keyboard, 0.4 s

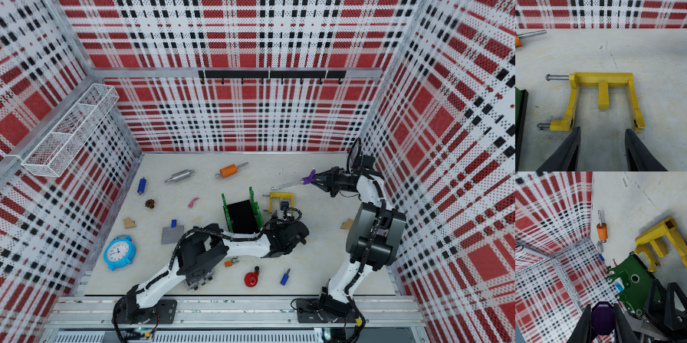R 221 684 538, -80 39 45, 14 86 -49, 20. L 103 826 469, 6 35 93, 100 -2 -5, 42. Camera 879, 0 76 65, 100 0 0

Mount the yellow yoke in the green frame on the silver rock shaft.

R> w1 x20 L> d1 f3 w10
